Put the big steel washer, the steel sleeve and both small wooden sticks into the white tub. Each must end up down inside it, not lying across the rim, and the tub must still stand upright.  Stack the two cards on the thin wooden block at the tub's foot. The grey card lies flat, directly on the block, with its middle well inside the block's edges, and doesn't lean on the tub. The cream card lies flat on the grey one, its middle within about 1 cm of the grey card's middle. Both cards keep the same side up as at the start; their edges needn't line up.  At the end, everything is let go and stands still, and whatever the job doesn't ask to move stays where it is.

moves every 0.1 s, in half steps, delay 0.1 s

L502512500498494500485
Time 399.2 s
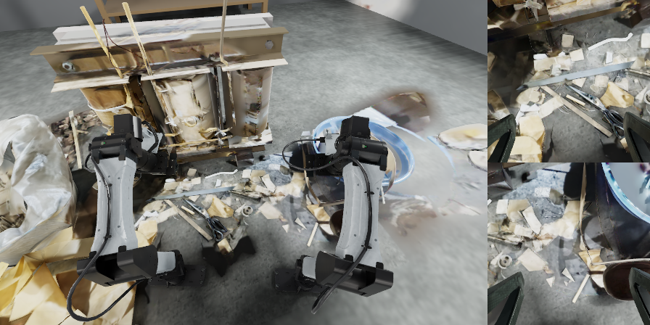C551 R566635349500587549600500499098 L431637353503588547600499496098

L503526497496488501485
L505548497489476498478
L511556494489466496485
L511560494489456494478
L509562494488450492485
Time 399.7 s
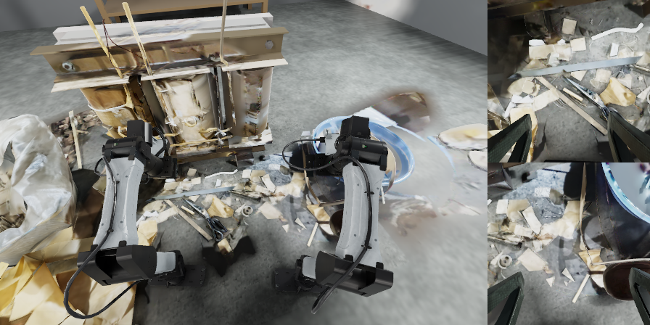C551 R566635349500587549600500499098 L433647352500593538600497506066

L509566496488448492477
L510570498488446490484
L512574498488446490478
L510574498487446488485
L516578499486446484492
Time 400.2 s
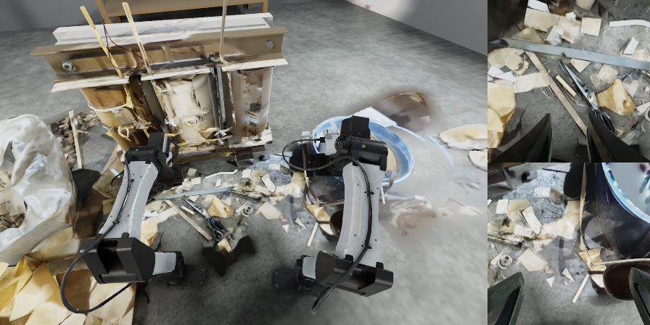C551 R566635349500587549600500499098 L436662350496597526594494535029

L522578497486448481500
L524576497488448480500
L524572497490448480500
L524570497490448480500
L526570497492448479500
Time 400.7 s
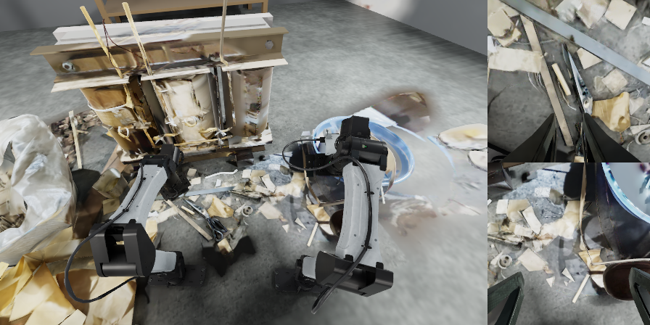C551 R566635349500587549600500499098 L438678348498599516578492563026

L526572499491448477500
L524568497493452479500
L518548500494464483500
L511540502498474488500
L505536503498482490500
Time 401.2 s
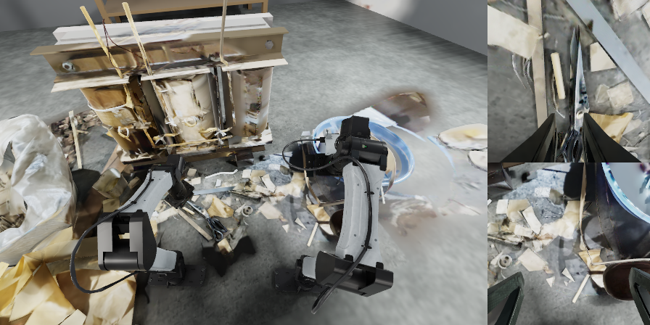C551 R566635349500587549600500499098 L440691347504599512557488581026

L502538498498486492500
L501536496496490493500
L497528497497490495500
L495524497497492495500
L495522495497494495500
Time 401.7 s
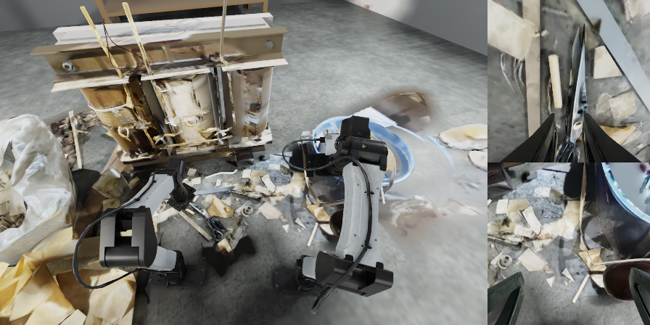C551 R566635349500587549600500499098 L441696348505599513552486584026

L494524493495496495500
L494524491495498497500
L496522491495498497500
L498514490495498497500
L498510492495500497500
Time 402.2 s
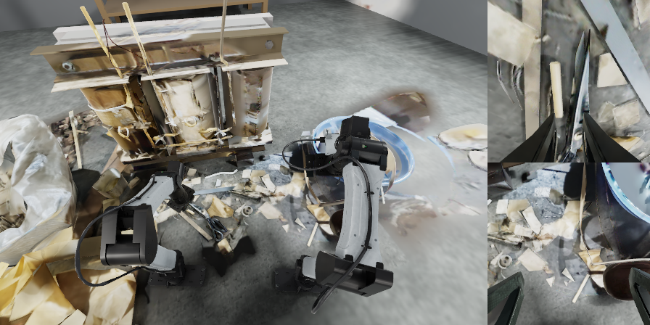C551 R566635349500587549600500499098 L440700348506599514550485585026

L500508492493500497500
L500508490493500497500
L499506488493500497500
L500504490493500497500
L500504490
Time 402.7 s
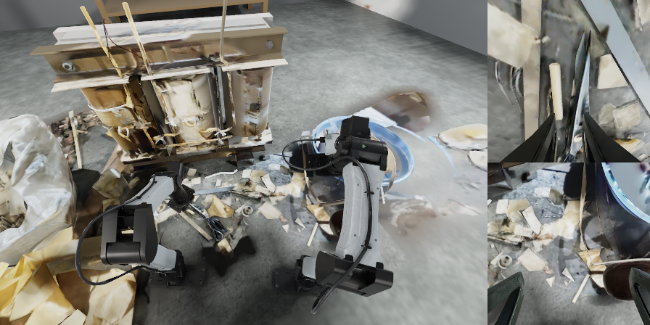C551 R566635349500587549600500499098 L439700348506599513550485586026

L500504492
L501500494
L501500494
L501500494
L501500494
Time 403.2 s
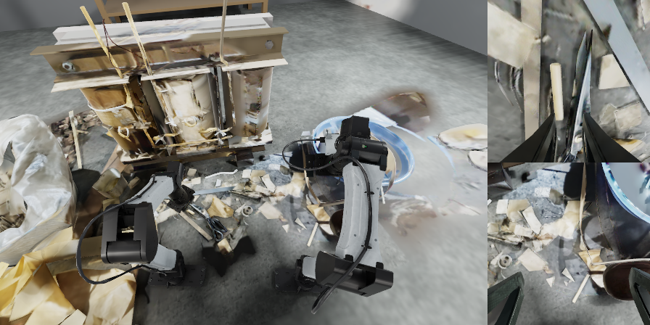C551 R566635349500587549600500499098 L439701348507599513550486586026

L501500494
hold
hold
hold
hold
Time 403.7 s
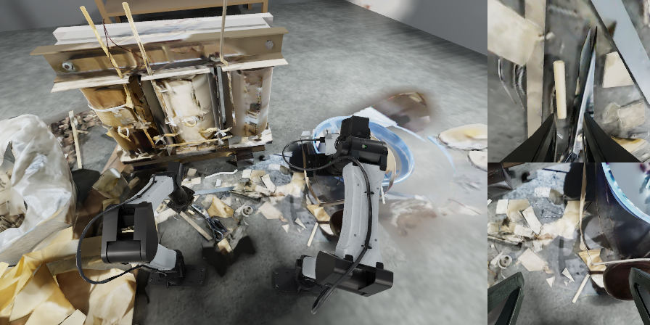C551 R566635349500587549600500499098 L439701347507599511550487586026

hold
L492502510504498499500
L485504517506498501500
L479520519506498501500
L481530518508498500500
L487530517508500500500
L493530514508500500500
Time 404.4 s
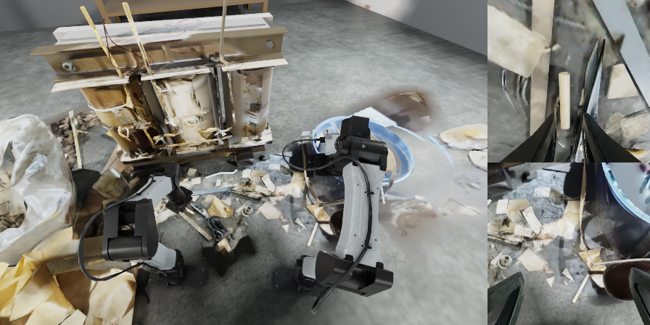C551 R566635349500587549600500499098 L437703347507599511548487587025

L497526517508502500500
L497524517508502500500
L497518515508500500500
L497516515508500500500
L499516515506500501500
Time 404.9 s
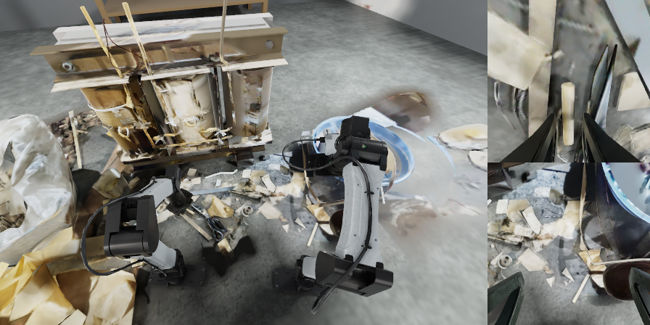C551 R566635349500587549600500499098 L436707348507599511548487587025

L499514506504500499500
L500512498500500500500
L500508498
L500506502
L498506502
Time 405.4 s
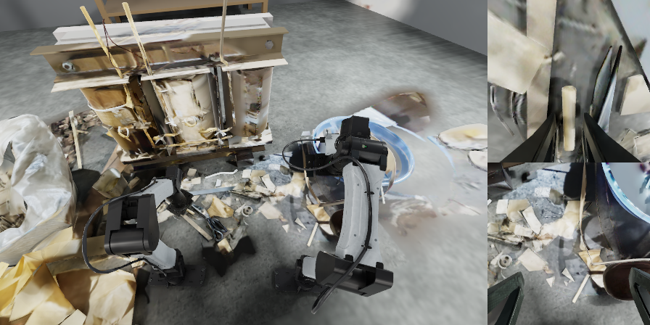C551 R566635349500587549600500499098 L436709348507599511548487587025

L498506502
L498506502
L500506502
L498504502
L498502502
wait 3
L498502502
L499502504
L499504504504500499475
L499508506504500501475
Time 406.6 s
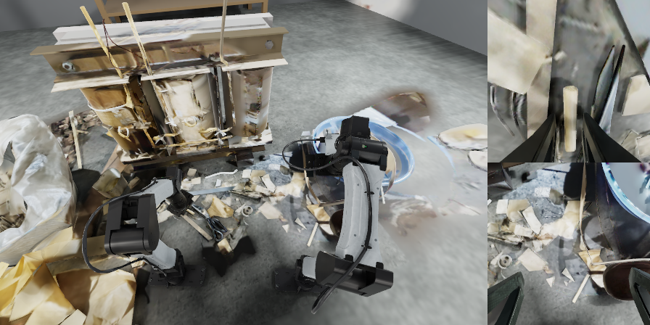C551 R566635349500587549600500499098 L436709348507599511548487587018

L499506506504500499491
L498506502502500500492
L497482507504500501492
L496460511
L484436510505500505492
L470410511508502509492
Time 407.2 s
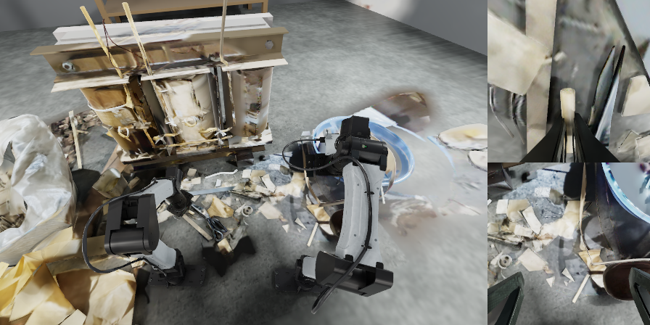C551 R566635349500587549600500499098 L436709348507599511548487587009

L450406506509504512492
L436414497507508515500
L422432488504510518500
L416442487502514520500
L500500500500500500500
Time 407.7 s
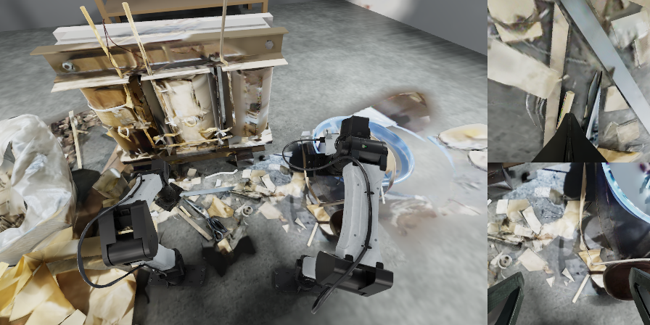C551 R566635349500587549600500499098 L426697349503599515549485586000

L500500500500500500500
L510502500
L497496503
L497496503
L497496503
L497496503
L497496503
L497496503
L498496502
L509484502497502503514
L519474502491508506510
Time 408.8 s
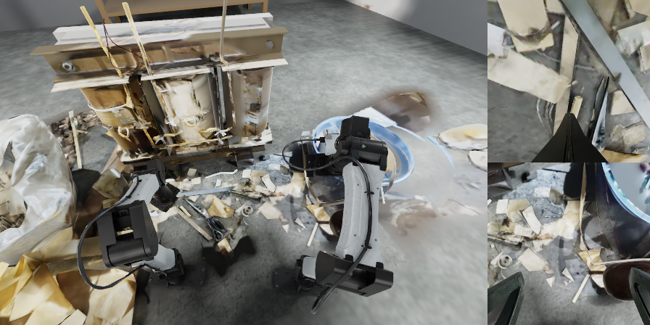C551 R566635349500587549600500499098 L424697348503599514550486585002

L542466495482516510517
L561464487473522516508
L566468474465524518515
L556474466463520518510
L538478465469514517506
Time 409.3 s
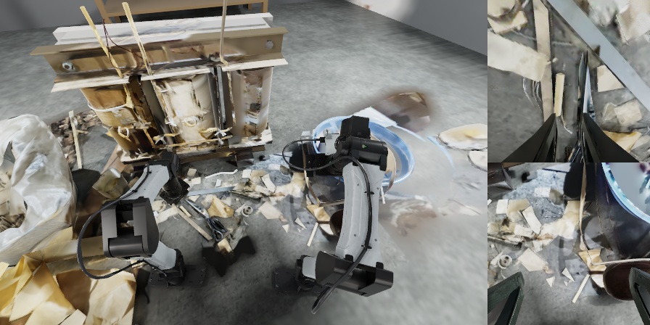C551 R566635349500587549600500499098 L435692350499600505562496579027

L518496468474510514500
L504508471480506512500
L499516476484506510500
L500514482488506509500
L498516482490506508500
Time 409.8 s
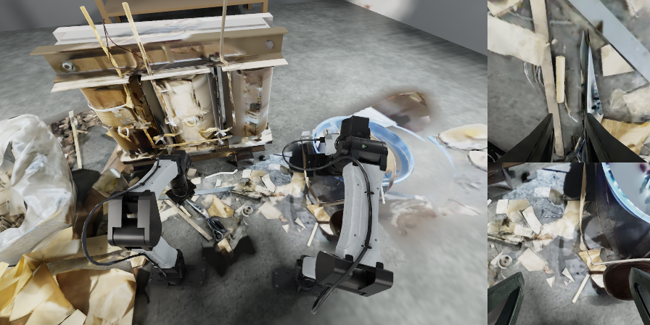C551 R566635349500587549600500499098 L438692348495600495566507575030

L496520482491504506500
L494522483491504506500
L493524487493504506500
L492520491495504505500
L494514493497506507500
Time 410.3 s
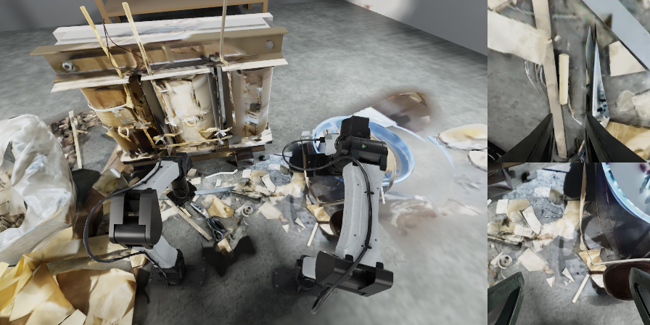C551 R566635349500587549600500499098 L438695346495600492566510575030

L494510493497506507500
L494508493497504505500
L496506493495504505500
L496506491495504505500
L496506491495504505500
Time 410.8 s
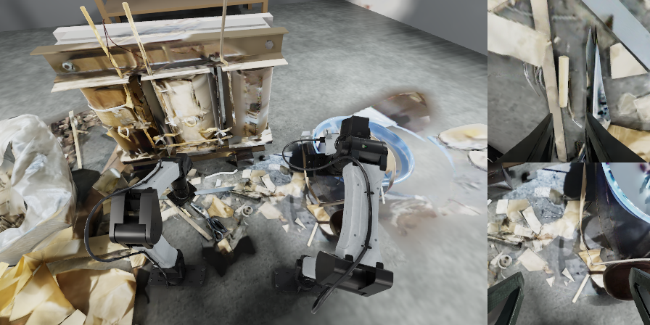C551 R566635349500587549600500499098 L438696347494599492566510575030

L496504493497504503500
L499502494
hold
hold
hold
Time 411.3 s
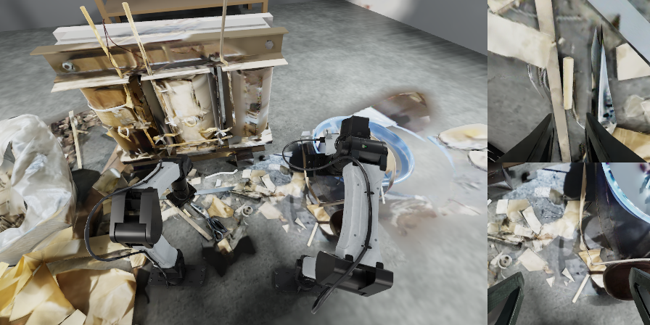C551 R566635349500587549600500499098 L437696346492599491567512573030

hold
L494508511502502500500
L487518523504502501500
L480536529
L476544530504502501500
L475544526
L481536525506500501500
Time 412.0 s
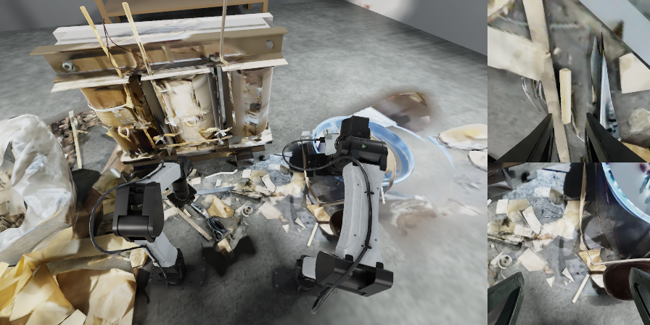C551 R566635349500587549600500499098 L435702347491599489569514571030

L486530521508500500500
L490526519508500498500
L491520516506498499500
L491518516506498499500
L493518514506498499500
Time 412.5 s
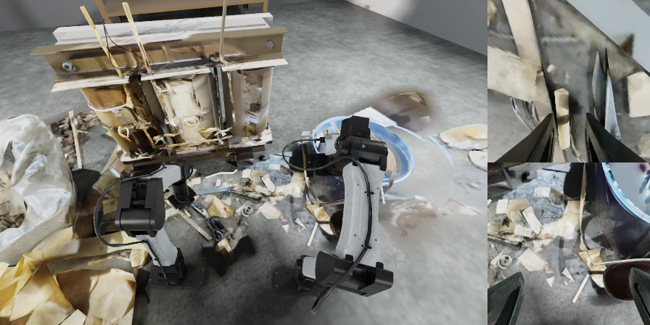C551 R566635349500587549600500499098 L434708349491599490570514570030

L493512506504496499500
L493506497500496500500
L494502499
L494502499
L494502499
L494502499
L494502499
L494502499
L494502499
L494502499
L494502499
L494502499
L494502499
L494502499
L494502499
L494504501500496500470
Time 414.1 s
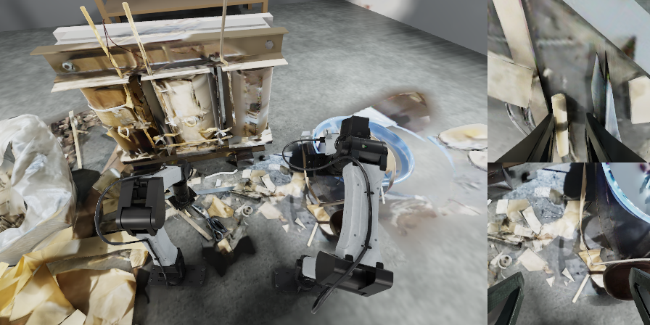C551 R566635349500587549600500499098 L434709349491599490570513570030

L495508503502496500470
L495506503502496500490
L495504505502496500492
L495504503502496500492
L494504501502496500492
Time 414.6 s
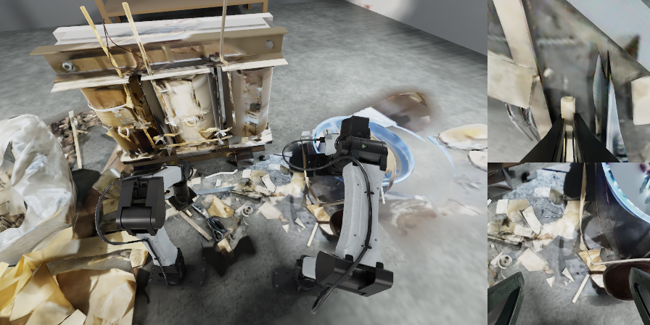C551 R566635349500587549600500499098 L434709348491599489570514570009

L494504501
L494504501
L494504501
L494504501
L494504501
L494504501
L494504501
L494504501
L494504501
L494504501
L494504501
L494504501
L494504501
L494504501
L494504501
L494504501
L494504501
L494504501
L495480505
L494458511506496499492
L484434510506496501492
L473410510509498502492
L455404510513500505492
L437410503516502507492
L423424502518502508492
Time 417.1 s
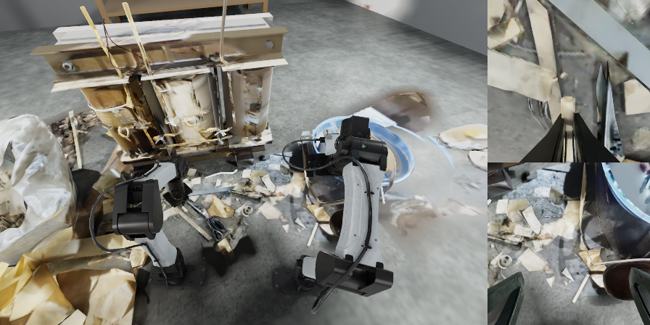C551 R566635349500587549600500499098 L429701350490599492568512572009

L416434510521506510492
L442446514519508510492
L441446519519510510492
L433444522523510512492
L416436526527508513492
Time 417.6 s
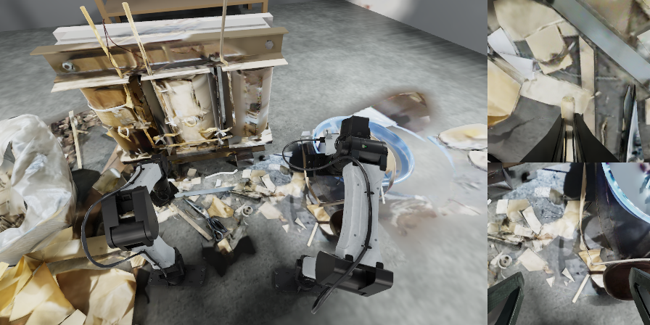C551 R566635349500587549600500499098 L417696348487599496568512572009

L408432530530508514492
L412428539532512514492
L413430543533512513492
L413432543532514514492
L413436543531514512492
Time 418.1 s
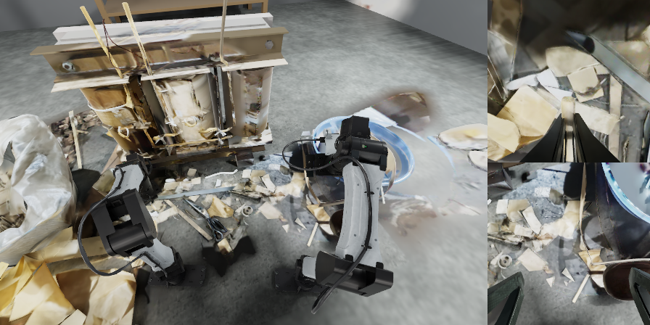C551 R566635349500587549600500499098 L400691347483598503568509573010

L414434547531516512492
L412434549531516512492
L413436551529516512492
L413440553529516510492
L414440555529516510492
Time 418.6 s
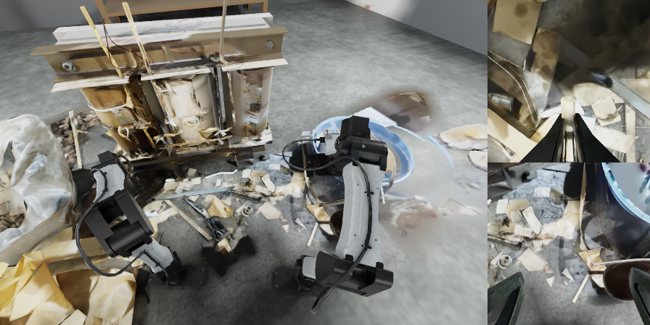C551 R566635349500587549600500499098 L383683349478597513570506571010

L414438555529516510492
L417440554527516511492
L423442553524516507492
L424440557524516507492
L425438561524514507492
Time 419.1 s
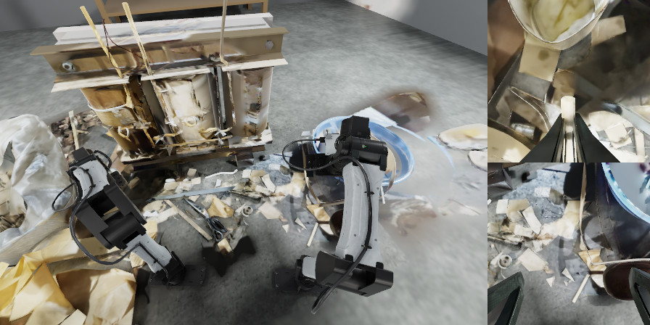C551 R566635349500587549600500499098 L368677354476594522574503568010

L431438562524514505492
L438440562521512504492
L443442567519512502492
L447444570518510500492
L459456578516510499492
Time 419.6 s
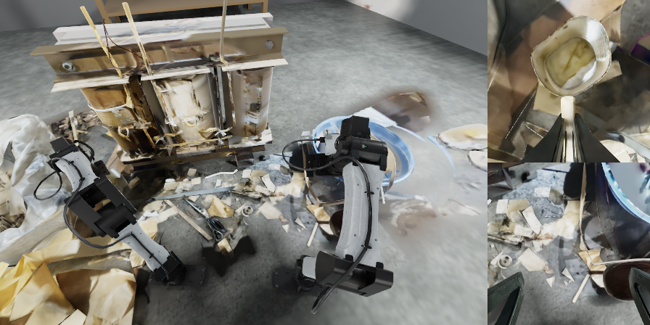C551 R566635349500587549600500499098 L353670364473591531576500564009

L468468582513510495492
L478500572507508492492
L487526564502506491492
L501554545498506488492
L504564538498504490492
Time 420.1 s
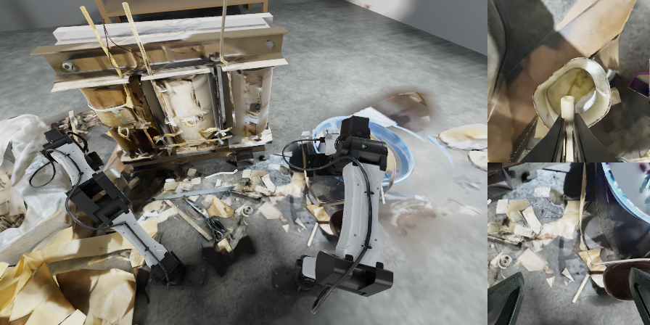C551 R566635349500587549600500499098 L344672375476592532578498563009

L502546530
L501548526503502497492
L498554529504502499492
L494542532
L493540534506502501492
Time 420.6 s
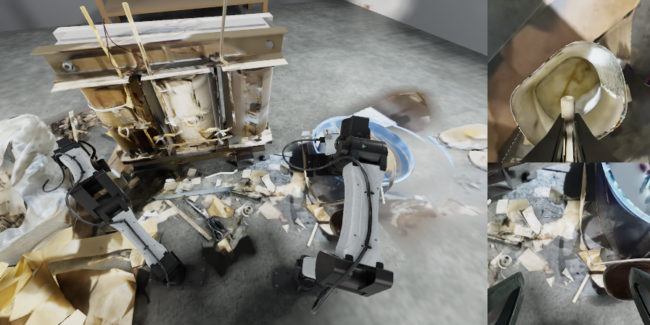C551 R566635349500587549600500499098 L345685375483595526578497563009

L493534534507502503492
L495534534507502503492
L496534531504502501492
L496528531506502501492
L496520531507502503492
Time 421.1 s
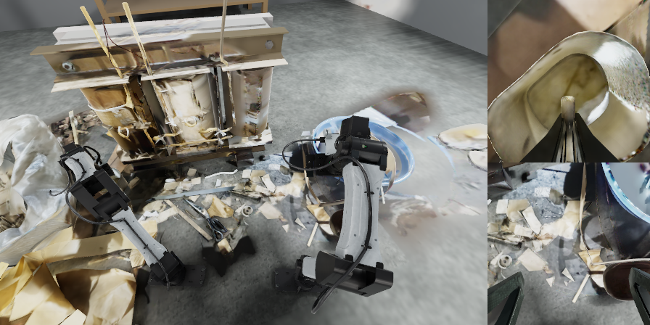C551 R566635349500587549600500499098 L345694375485596523578497563009

L496514529507502503492
L498512529507502503492
L498512529507502503492
L495506524507500503492
L492502518507500503492
